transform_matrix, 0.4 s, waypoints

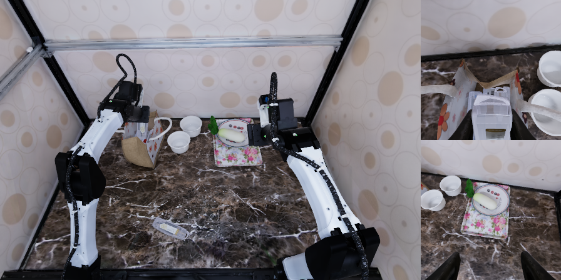R 393 -236 303, 74 12 -66, 17 -99 1, 71. L 587 215 194, 66 -2 -75, -6 -100 -3, 38. Camera -137 -69 882, 65 0 -76, -1 -100 0
right matrix: 0.649 0.170 0.742 0.393 0.123 -0.985 0.118 -0.236 0.751 0.015 -0.660 0.303; gripper: 0.071
left matrix: 0.747 -0.062 0.662 0.587 -0.070 -0.997 -0.015 0.215 0.661 -0.035 -0.750 0.194; gripper: 0.038

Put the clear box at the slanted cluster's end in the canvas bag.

right gripper: 0.072
left matrix: 0.759 -0.063 0.648 0.588 -0.072 -0.997 -0.013 0.214 0.647 -0.037 -0.761 0.187; gripper: 0.015
